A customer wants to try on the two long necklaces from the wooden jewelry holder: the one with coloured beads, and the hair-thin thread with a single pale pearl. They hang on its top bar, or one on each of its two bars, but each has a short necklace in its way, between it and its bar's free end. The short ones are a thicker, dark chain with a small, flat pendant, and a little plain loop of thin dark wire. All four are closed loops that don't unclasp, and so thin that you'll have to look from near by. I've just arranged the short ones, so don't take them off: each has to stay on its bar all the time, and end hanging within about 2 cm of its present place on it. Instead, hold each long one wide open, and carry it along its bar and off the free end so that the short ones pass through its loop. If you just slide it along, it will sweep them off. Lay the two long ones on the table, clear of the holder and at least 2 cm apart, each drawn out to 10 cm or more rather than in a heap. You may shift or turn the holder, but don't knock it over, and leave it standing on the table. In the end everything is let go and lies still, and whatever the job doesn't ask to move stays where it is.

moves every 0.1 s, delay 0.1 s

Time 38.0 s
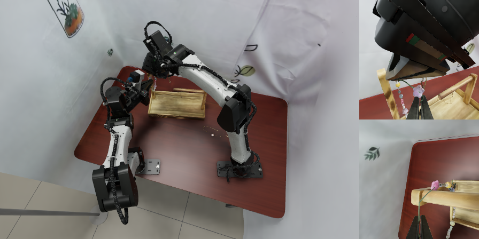C563 R465654391450572548580560494003 L470655378559506580581501441003

R512497516497499497498 L505500520496501498498
R514502512496499497498 L503502515497500499498
R513504511496498497498 L502501514
R511504510497497497498 L503499514
R509502510497497498498 L503499516
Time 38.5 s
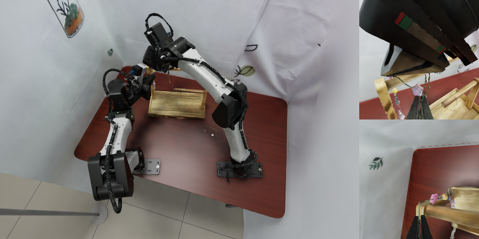C563 R466652397451572548580560492003 L472655383560508580580499440003

R509503508497497498498 L502500513
R509503506497497498498 L501500510
R509503506497497498498 L501500510
R508502506498497498498 L502500511
R509503505498497498498 L502501510
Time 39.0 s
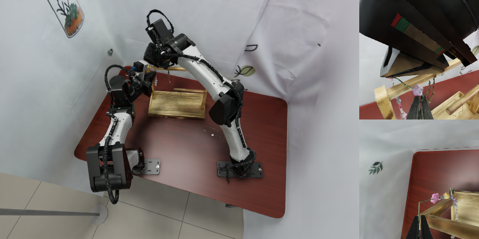C563 R467652401451573548580560492003 L473655387559508580580500440003

R509504505497497498498 L502501509
R508503504497497498498 L501501508
R507503503497497498498 L500501507
R508504500497497498498 L501501505
R508503499497497498498 L501501503
